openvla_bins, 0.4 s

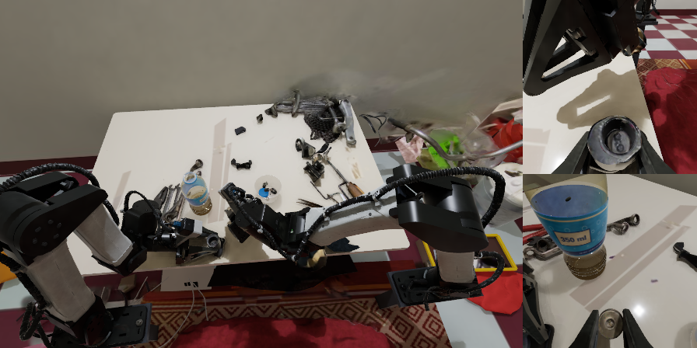R -81 96 694, -63 -22 75, 67 -63 39, 22. L -128 181 681, 95 11 28, 7 82 -56, 39. Camera 691, 0 -56 -83

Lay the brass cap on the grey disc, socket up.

128 128 129 128 128 129 44 128 128 128 128 128 128 92
